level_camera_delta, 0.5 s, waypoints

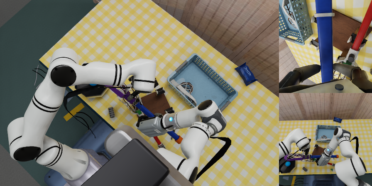R 59 913 113, 14 79 60, -68 51 -52, 21, tips -10 79 127, -9 125 134, -15 89 80, -33 88 75, -52 93 72. L -37 877 190, -60 60 -53, 34 79 51, 24, tips -7 77 128, -5 126 136, 5 90 80, 22 91 75, 41 97 72. Camera 1110, 0 97 23, 100 0 0

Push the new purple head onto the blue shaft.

R500500500500500500479t500499500i500500500r500500500 L512499493500500500476t500500500i500499500
